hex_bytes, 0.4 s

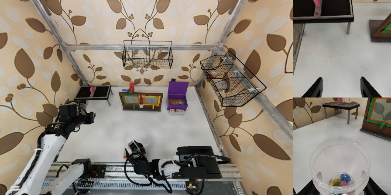R -103 707 182, -62 25 74, 77 1 64, 64. L -370 602 344, 1 72 70, 100 0 -1, 59. Camera 801, 0 78 63, 100 0 0

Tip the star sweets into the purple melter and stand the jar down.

955A5B7698447A38D166A800800800800800800636
